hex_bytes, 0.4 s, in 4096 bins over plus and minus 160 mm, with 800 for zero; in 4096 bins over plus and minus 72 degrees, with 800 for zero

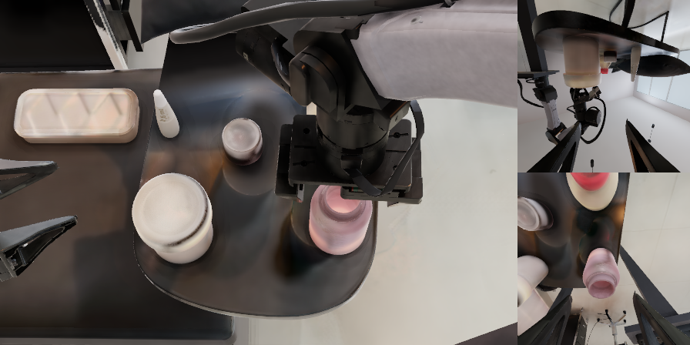R 54 609 251, 3 100 -3, 100 -3 -9, 79. L -224 598 248, 88 18 44, -45 1 90, 58. Camera 1328, -4 91 41, 100 5 0

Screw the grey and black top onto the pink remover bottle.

8217D79A08198138001FE8008008008008008005B3
